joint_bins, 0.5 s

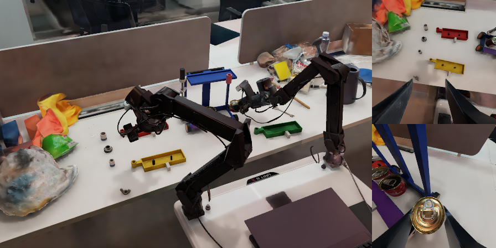R joints 22 102 46 27 -8 -5, 432 -112 71, 74 44 -50, 51 -86 0, 53. L joints 38 53 63 -67 17 23, 209 399 226, 57 9 -82, 17 -99 1, 62. Camera -663 619 930, 73 -32 -60, -40 -92 0

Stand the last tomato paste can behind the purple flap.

161 114 122 123 168 150 108 128 128 128 128 128 128 180
